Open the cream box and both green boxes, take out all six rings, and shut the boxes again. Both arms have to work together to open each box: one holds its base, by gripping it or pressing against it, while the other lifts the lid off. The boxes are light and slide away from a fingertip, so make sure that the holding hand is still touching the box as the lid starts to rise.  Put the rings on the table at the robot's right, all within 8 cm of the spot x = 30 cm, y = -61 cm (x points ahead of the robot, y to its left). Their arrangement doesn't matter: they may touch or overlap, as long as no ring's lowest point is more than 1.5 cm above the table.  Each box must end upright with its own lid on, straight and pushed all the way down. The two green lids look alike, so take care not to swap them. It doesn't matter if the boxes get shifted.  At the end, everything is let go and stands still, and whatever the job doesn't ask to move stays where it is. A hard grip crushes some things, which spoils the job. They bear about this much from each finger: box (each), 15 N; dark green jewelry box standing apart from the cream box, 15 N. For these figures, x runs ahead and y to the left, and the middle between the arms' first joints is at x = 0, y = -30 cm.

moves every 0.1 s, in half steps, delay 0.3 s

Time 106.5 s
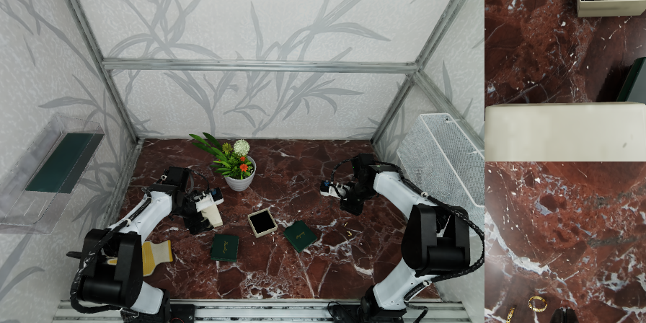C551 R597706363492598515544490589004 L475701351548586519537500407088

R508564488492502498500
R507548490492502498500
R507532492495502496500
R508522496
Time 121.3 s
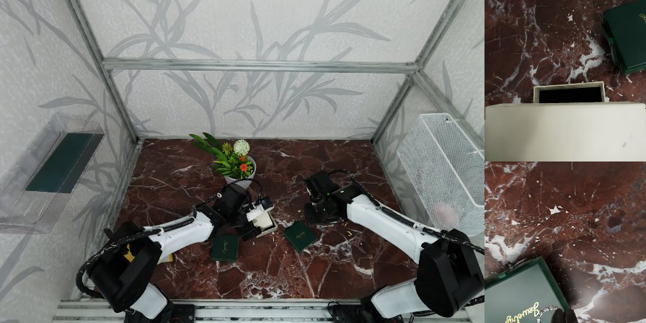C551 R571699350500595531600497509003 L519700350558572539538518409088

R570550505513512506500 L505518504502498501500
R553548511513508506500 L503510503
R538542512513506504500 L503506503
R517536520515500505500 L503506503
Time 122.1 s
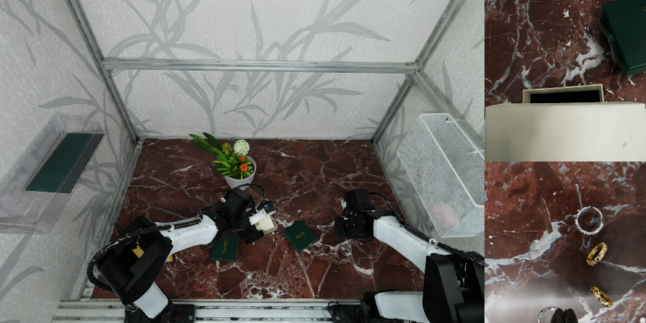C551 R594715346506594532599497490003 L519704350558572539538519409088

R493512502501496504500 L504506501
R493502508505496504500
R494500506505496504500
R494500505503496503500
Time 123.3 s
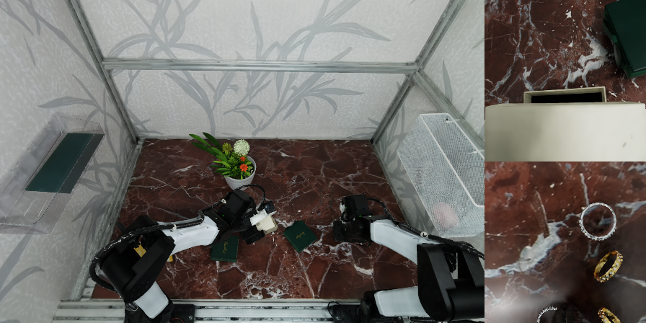C551 R594721346504595532600499491003 L520705351558571540539520410088

R501500498501500498521 L511502504501498498500
R501500498501500498521 L525504508
R503500499500500500513 L524510510
L519508514
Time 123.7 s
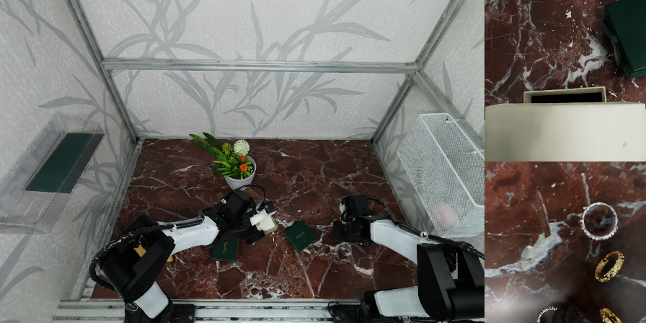C551 R594721346504595532600499491011 L520705351558571540539520410088

R500480500 L512500521506496494500
R500462500 L512500521507496492500
R501438498496500501500 L510502516506498494500
R501418503492500499500 L505508512504498495500
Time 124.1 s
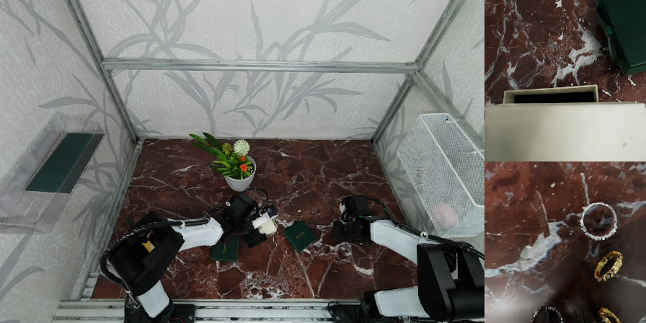C551 R594721345504595532600499491023 L522710350557573539538518410088

R505412491479500502500 L501504509
R510418474466500502500 L501498509
R510436461460500502500 L502494507
R508456454457500503500 L502494507
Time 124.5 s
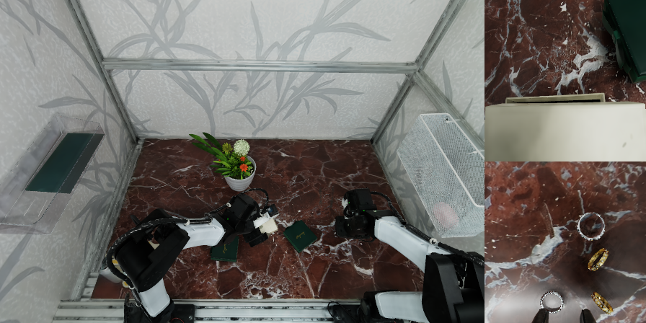C551 R594710347504595532600499491023 L523712351558571540539519410088

R504484455463498503500 L500496506
R502496461474500502500 L500496506
R500500473483498501500 L501498504
R499498485489500501500
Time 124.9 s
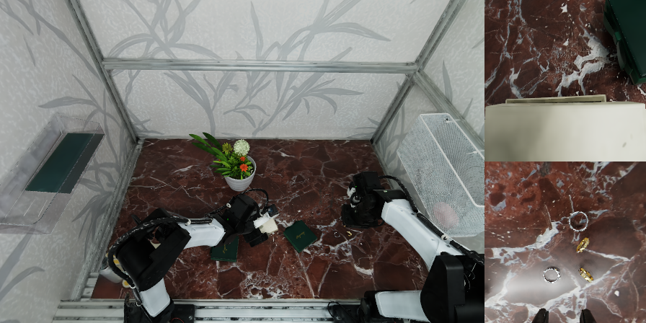C551 R596700346503598519600499491023 L523712352558570541540519410088

R500496494494500500500
R499496497
R500496500
hold
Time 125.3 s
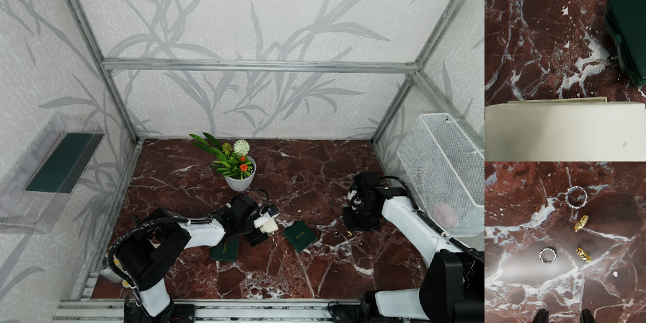C551 R596701342503599513600499491023 L523711352559570541540519410088

hold
hold
hold
L503498505
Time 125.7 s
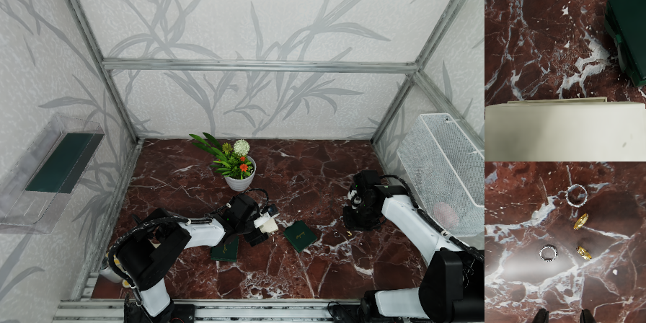C551 R596700342502599513600499491023 L523711352559570541540519410088

L506498506
L510498509
L515494513
L517488514
L519486514
L512488516
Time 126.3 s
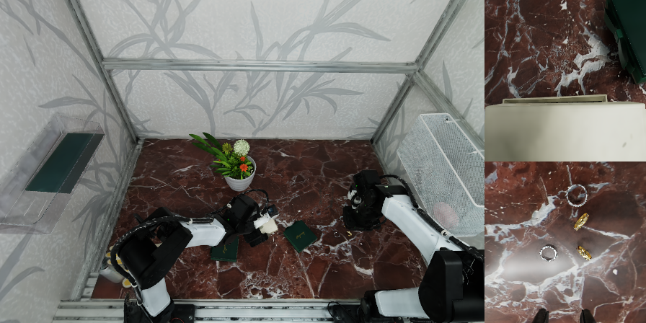C551 R596700342502599512600499491023 L524713352558571540540519410088

L507490519
L504492520
L501492523
L502494521497502501500
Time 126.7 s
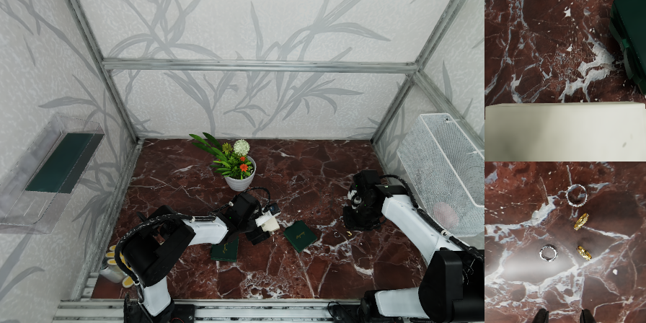C551 R596700342502599512600499491023 L525712354558570541540519410088

L507494517
L508498513495504503500
L505502510492504504500
L503504509491504503500
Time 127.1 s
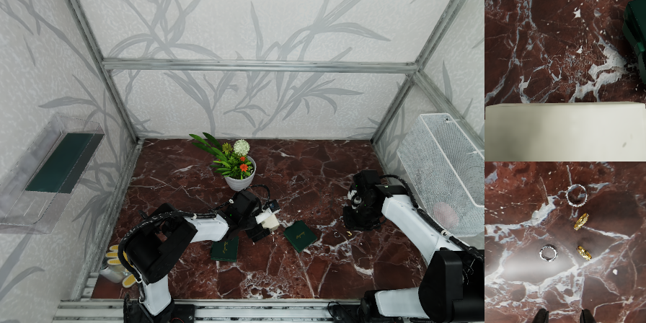C551 R596700342502599512600499491023 L525712357557571542542519411088

L506504508491504503500
L504504508492504504500
L505506506493504502500
L503506505493504502500
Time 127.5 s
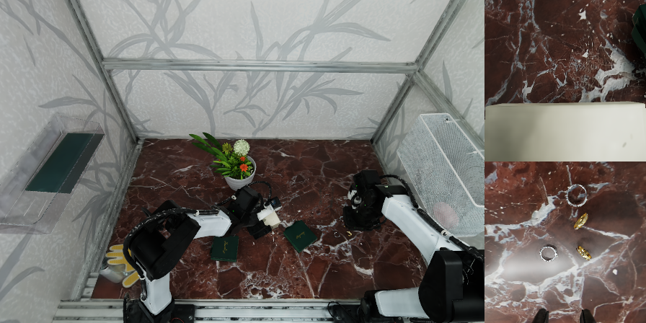C551 R596700342502599512600499491023 L526713359556572540542517411088

L504508508491504503500
L504506508486504504500
L504506508484504505500
L501510503479504506500
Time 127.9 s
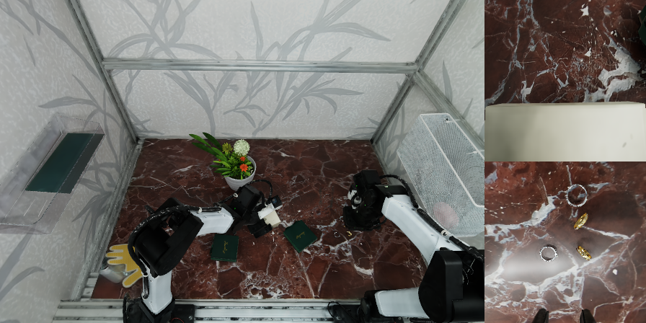C551 R596700342502599512600499491023 L527715360555575537541515410088

L500514500476504509500
L497518495474504510500
L497520491474504510500
L494514487479504508500
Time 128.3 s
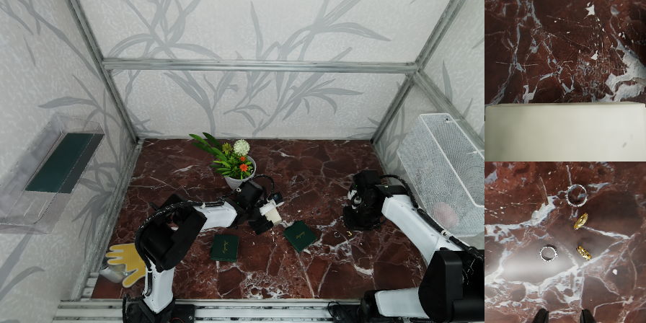C551 R596700342502599512600499491023 L528716362553578532541510409088

L494510486484504505500
L494506487489502503500
L495504490491502501500
L496502492492502499500
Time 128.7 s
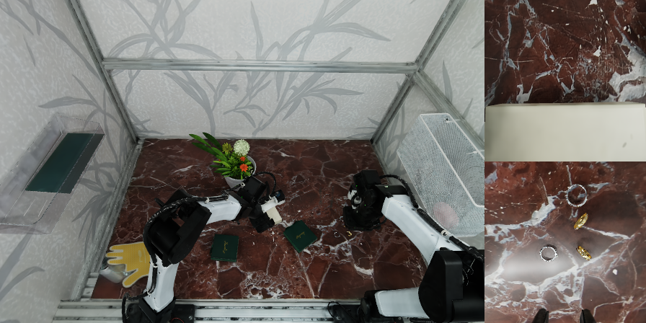C551 R596700342502599512600499491023 L528718362550582526540504408088

L496502492492502499500
L497502495494502500500
L499502497
hold
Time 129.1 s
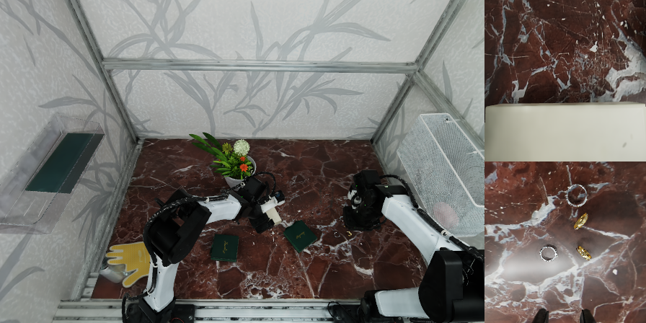C551 R596700342502599512600499491023 L527718361550583524540502408088

hold
hold
R500500500500500500540 L499500497500500500508
R500500500500500500540 L501500498500500500508
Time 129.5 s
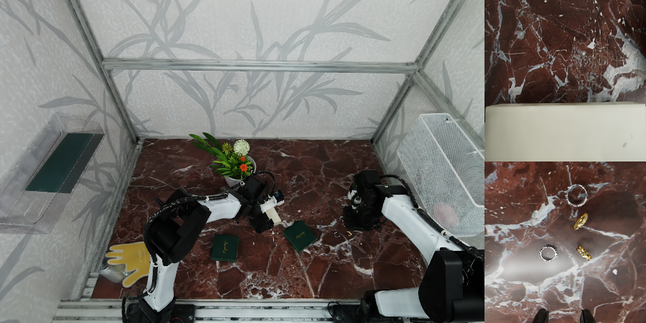C551 R596700342502599512600499491023 L527718361550583522539501408088

R500500500500500500540 L500500500500500500505
R500500500500500500532
R500500500500500500523
R500500500500500500507
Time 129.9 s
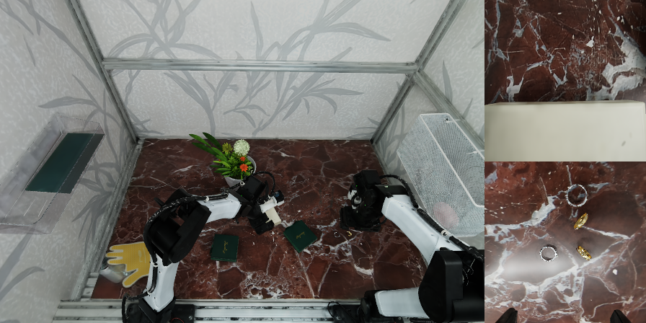C551 R596700342502599512600499491072 L527718361550584521539500408095

hold
hold
hold
hold
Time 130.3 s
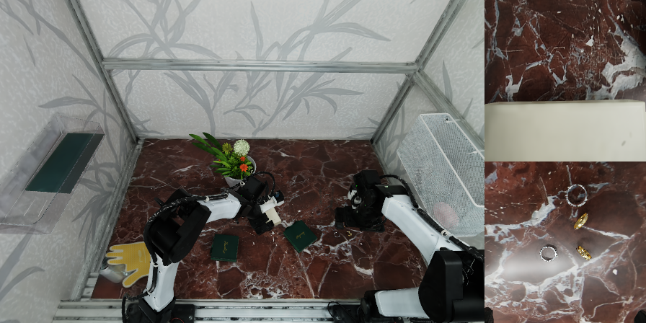C551 R596700342502599512600499491094 L527719361550584521539500408095

hold
R482498498498490499500 L503484503505500497500
R463494497496480499500 L503468505508500494500
R436492496494466498500 L503456503508500494500
R415492496494456498500 L501444503509500492500
R394496496494446498500 L499428497508500494500
R384498496494438498500 L494420494505502497500
R379504499494436498500 L471414485499504502500
R380508502496436499500 L454410481497506503500
